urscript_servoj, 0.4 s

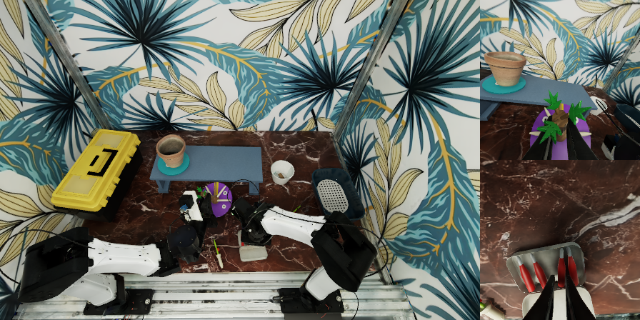R joints 45 89 47 -42 5 52, 192 -132 23, 11 0 -99, -11 -99 -1, 16. L joints -69 84 30 54 -60 -15, 263 37 216, 99 -16 -2, -15 -95 26, 16. Camera -115 -56 882, 62 -2 -78, -1 -100 2
servoj([0.7862, 1.5509, 0.8122, -0.7404, 0.0937, 0.9072]) # right
rq_move(209) # right
servoj([-1.2012, 1.4677, 0.5201, 0.9499, -1.0485, -0.2566]) # left
rq_move(211) # left

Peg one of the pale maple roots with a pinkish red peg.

servoj([0.7843, 1.5736, 0.8074, -0.7279, 0.0916, 0.9080]) # right
rq_move(211) # right
rq_move(255) # left
